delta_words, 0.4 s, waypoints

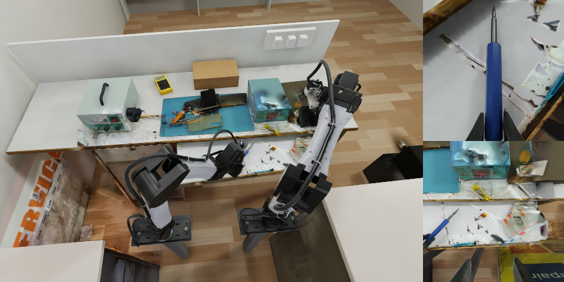R 316 619 487, -3 87 49, 100 0 6, 41. L 88 867 449, 40 78 49, 77 0 -64, 18. Camera 910, -2 84 55, 100 2 0

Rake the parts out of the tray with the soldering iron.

R open 1 L left 40 up 3 near 10 ccw 9 close 18
